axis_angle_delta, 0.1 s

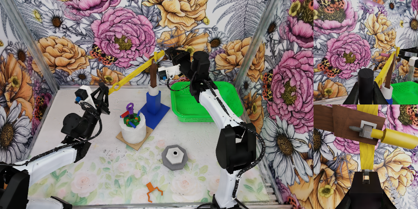R 563 -134 381, 87 49 0, -11 20 97, 36. L 393 148 341, 89 -32 33, -37 -92 12, 20. Camera -145 -50 876, 65 -1 -76, -2 -100 0

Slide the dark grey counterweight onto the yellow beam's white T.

right position: 0.1 0.1 0.3; rotation: 0.15 -0.97 -0.21 0.6; gripper: 0.0
left rotation: 0.35 0.93 -0.08 0.1; gripper: 0.0
